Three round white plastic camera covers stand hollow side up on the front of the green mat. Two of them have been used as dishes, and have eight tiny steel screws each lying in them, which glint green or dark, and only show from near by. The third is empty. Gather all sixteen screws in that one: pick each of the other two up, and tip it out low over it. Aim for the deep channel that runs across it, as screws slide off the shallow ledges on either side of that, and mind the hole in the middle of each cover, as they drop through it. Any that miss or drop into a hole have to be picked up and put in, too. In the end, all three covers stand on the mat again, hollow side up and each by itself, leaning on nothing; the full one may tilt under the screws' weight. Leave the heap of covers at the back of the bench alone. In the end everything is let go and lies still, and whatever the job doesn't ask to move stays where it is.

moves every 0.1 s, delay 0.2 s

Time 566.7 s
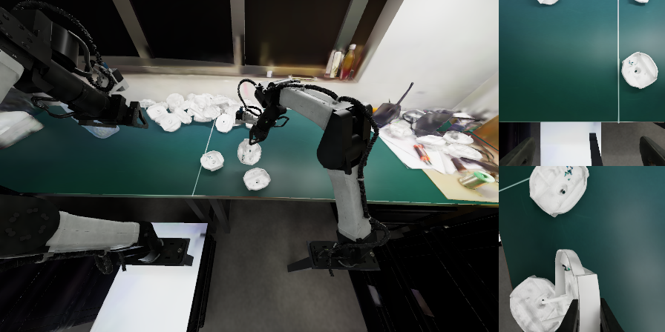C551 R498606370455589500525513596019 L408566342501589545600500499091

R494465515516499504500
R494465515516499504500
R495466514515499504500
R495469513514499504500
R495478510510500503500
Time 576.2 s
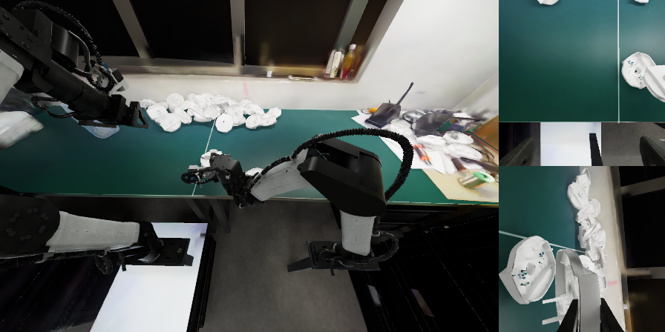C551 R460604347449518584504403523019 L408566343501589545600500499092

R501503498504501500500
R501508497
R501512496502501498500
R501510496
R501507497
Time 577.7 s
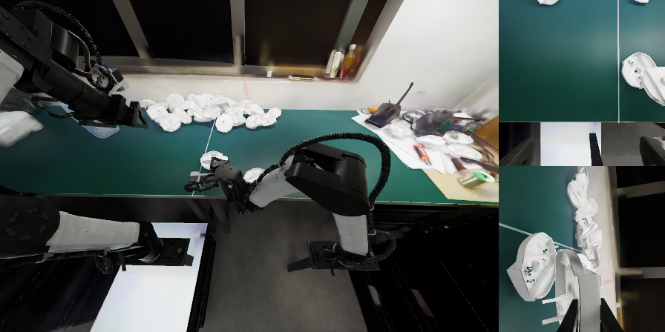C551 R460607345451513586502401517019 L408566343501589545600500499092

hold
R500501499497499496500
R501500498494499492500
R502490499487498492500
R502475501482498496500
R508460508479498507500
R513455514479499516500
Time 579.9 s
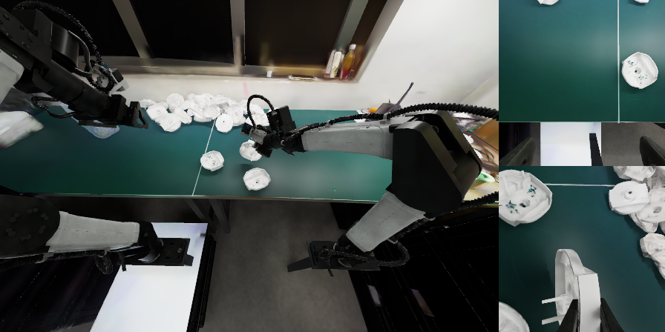C551 R504605368448566555538460584019 L408566343501589545600500499092

R533482492474504518500
R533483491474504518500
R533487490473504518500
R532491489472504518500
R532496488471505518500
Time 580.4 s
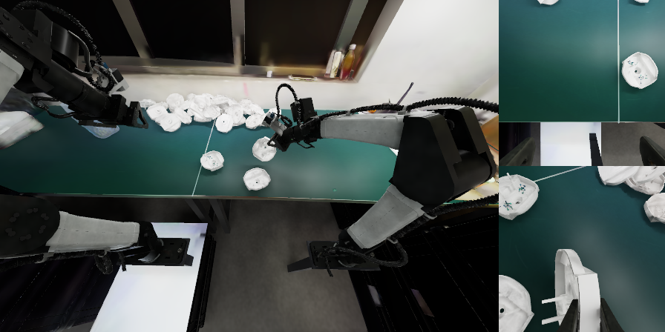C551 R521605371442569543551490585019 L408566343501589545600500499092

R531502486470505519500
R531504484470506519500
R530502484471506520500
R530500484472507520500
R529498484473508521500
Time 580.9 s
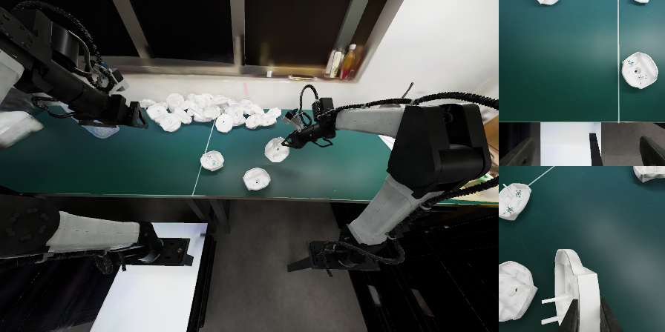C551 R537609373435569532560521577019 L408566343501589545600500499092

R529498484473508522500
R528498483473509523500
R528497483473509523500
R527497482474509524500
R526496483475510524500
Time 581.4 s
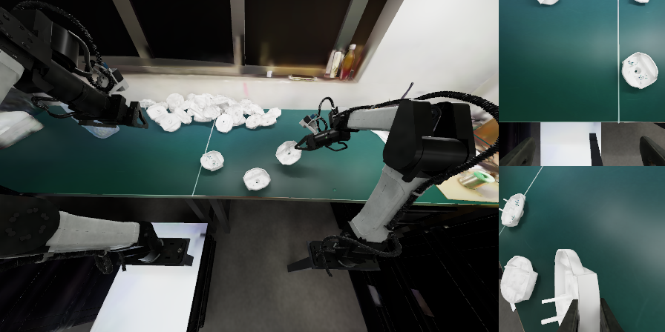C551 R554616373428565525564549559019 L408566343501589545600500499092

R525496482476510524500
R525495483477511525500
R525495484478511525500
R526495486478512525500
R524496487479512524500
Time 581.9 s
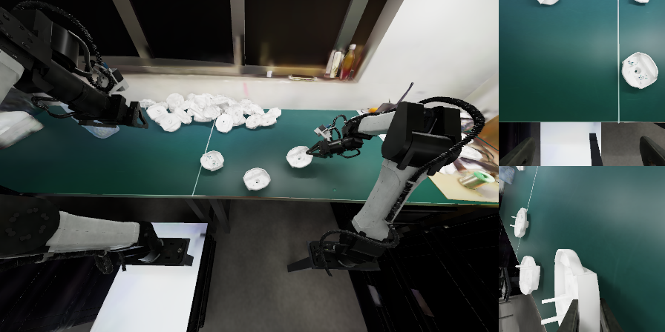C551 R569624370420557522560572535019 L408566343501589545600500499092

R519495489481512523500
R511490490485510520500
R505489492490507516500
R502488494493505513500
R501490495495504512500
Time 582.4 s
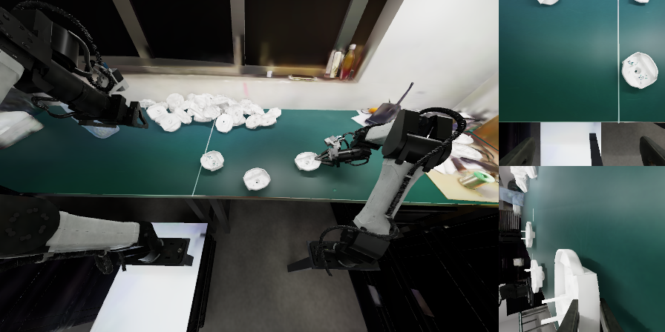C551 R580632368416548523552584514019 L408566343501589545600500499092

R502492495495504511500
R503494495495503509500
R504496495495502508500
R504496495495502507500
R503498494495502506500
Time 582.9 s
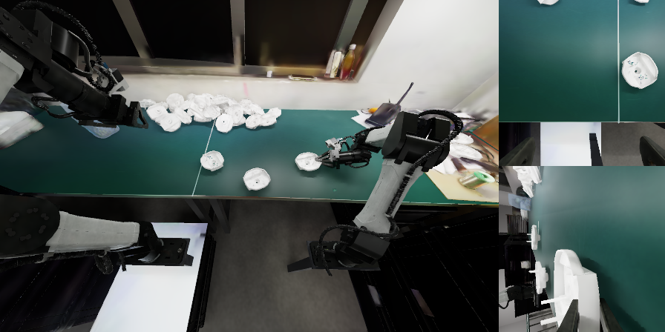C551 R580633367414544525548587513019 L408566343501589545600500499092

R502500493494502506500
R502500493494502505500
R502499493494502505500
R501498494494502505500
R501497494495502505500
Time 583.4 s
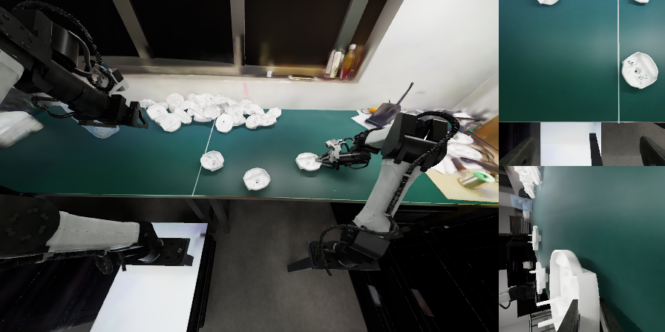C551 R581634367413543525547588512019 L408566343501589545600500499092

R501497494495502505500
R501497494495502505500
R501497494495501505500
R500497494495501504500
R500496494495501503500
R499496495496500502500
R498495496496500502500
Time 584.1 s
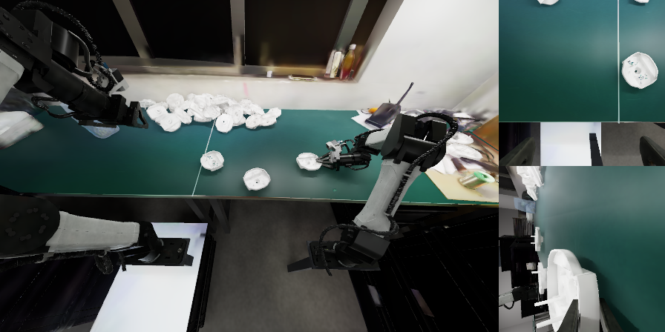C551 R581635367412541526544589510019 L408566343501589545600500499092

R497495498498500502500
R497495500
R498496501
R499496502
R499496502
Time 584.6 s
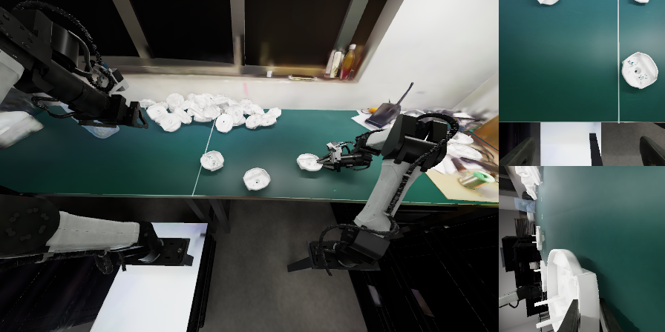C551 R581635365412541524543590507019 L408566343501589545600500499092

R499496502
R499497502
R499497502
R499497502
R500497502
R500497502
R500497502
R500497502
R500498501
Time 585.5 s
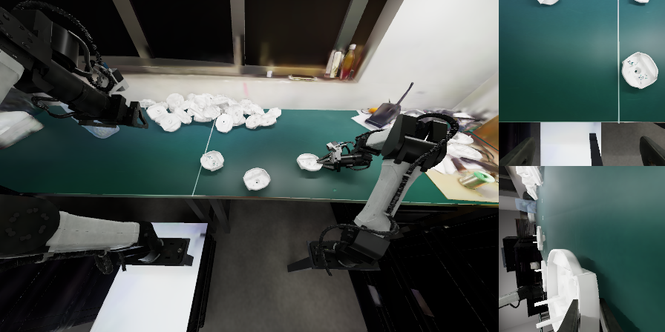C551 R581635365412540524543590507019 L408566343501589545600500499092

R501498501
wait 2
R500498502
R500498502501500499514
R501498501
R501499501501500499496
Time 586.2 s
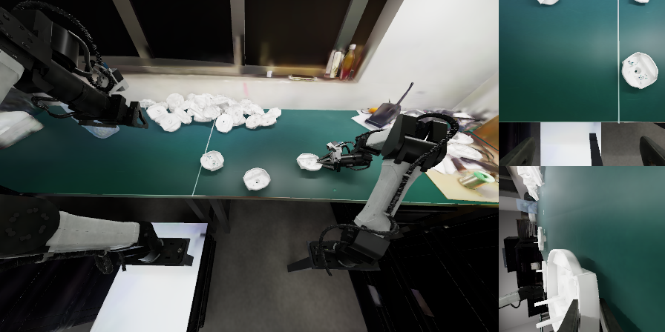C551 R581634365412540525542590507021 L408566343501589545600500499092

R501499501500500499494
hold
hold
hold
hold
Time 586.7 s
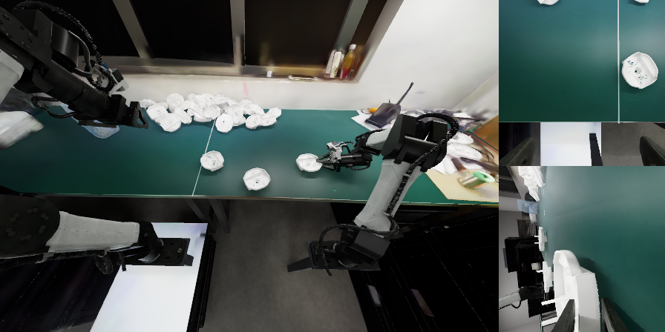C551 R581634366412539525542590507025 L408566343501589545600500499092

hold
hold
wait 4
R506498498
R512496497
R516490494
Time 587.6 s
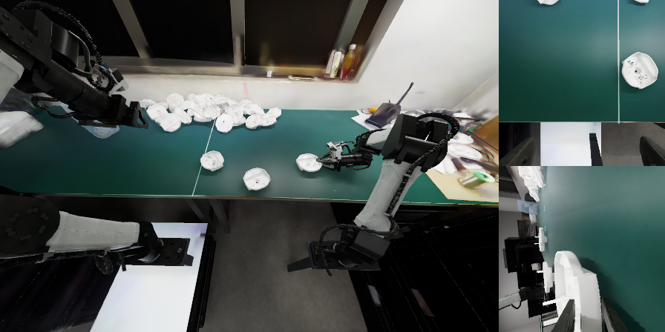C551 R581634366412539525542590507025 L408566343501589545600500499092

R520487489
R515476487497499502500
R509466486497498502500
R502456487496497502500
R501448488497497502500
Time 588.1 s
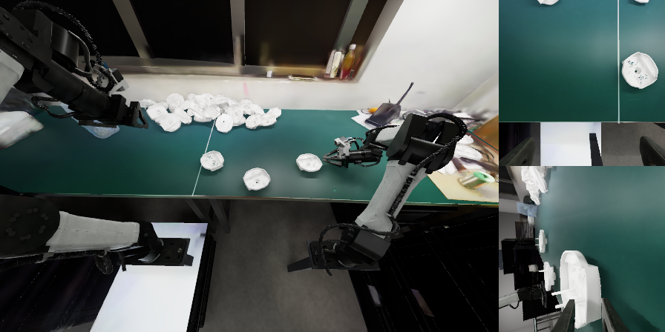C551 R589628367413541528545589509025 L408566343501589545600500499092

R500462489497498503500
R499479488496499503500
R498496487494499504500
R498502490495499504500
R498503491496499503500
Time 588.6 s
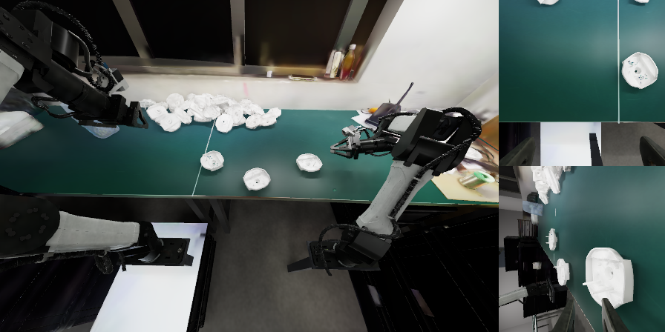C551 R590613366413542527546588511025 L408566343501589545600500499092

R499503492496499503500
R499504493497499502500
R499504495497499502500
R499505496497500502500
R498504497497500502500
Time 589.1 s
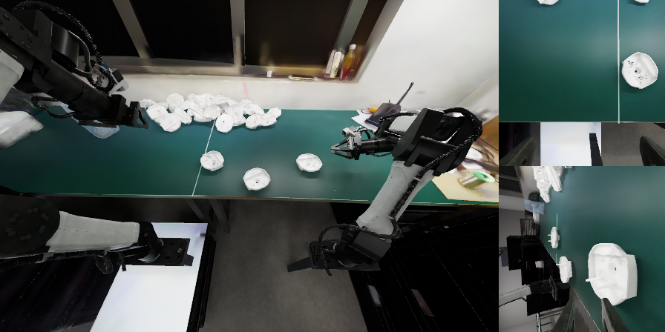C551 R590612365412541526544589510025 L408566343501589545600500499092

R498504497497500502500
R498505497497500502500
R498504497497500502500
R498504498497500502500
R499503498497500502500
R499503498497500502500
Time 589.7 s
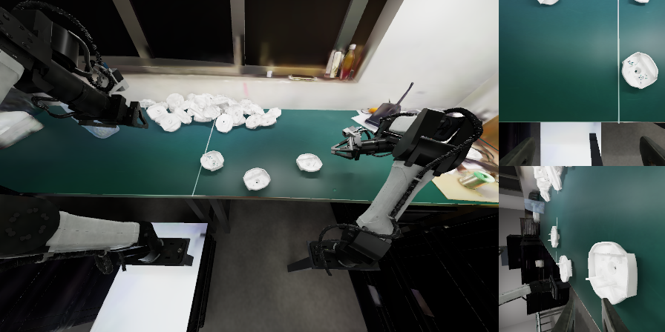C551 R590613364412541525544589510025 L408566343501589545600500499092

R499501498
R499499498
R499498498
R499497498
R499497499
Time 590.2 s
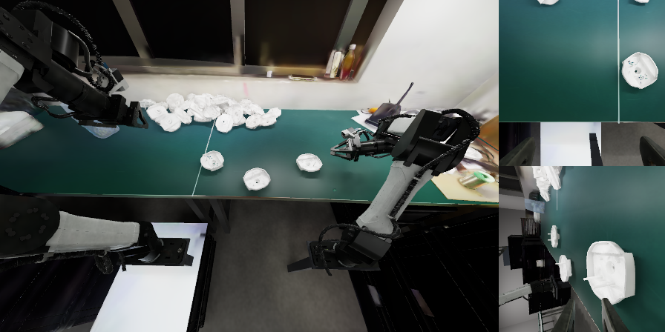C551 R590614364412540525543590509025 L408566343501589545600500499092

R499497498
R499497498
R499498498
R499498498
R499498498
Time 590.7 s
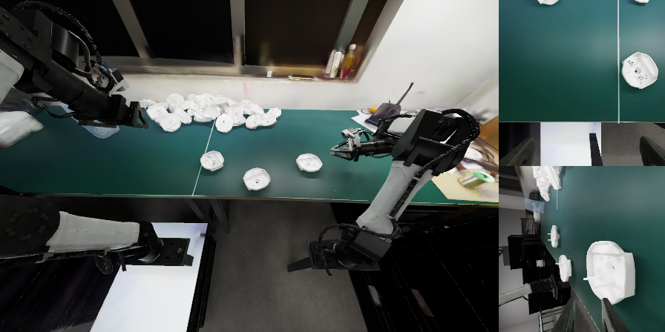C551 R590614364412540525543590509025 L408566343501589545600500499092

R499498498
R499498498
R499498498
R498498498
R498497498
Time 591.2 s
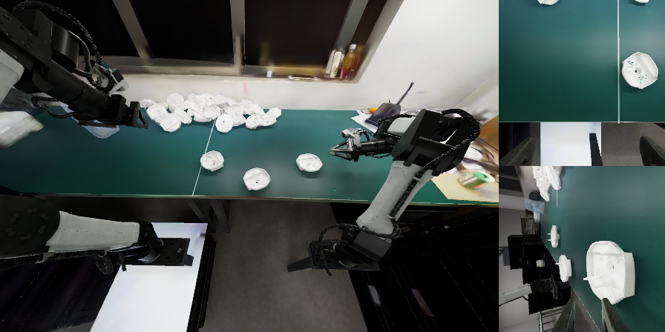C551 R590614364412540525543590509025 L408566343501589545600500499092

R498498498
R498498498
R498498498
R498498498
done
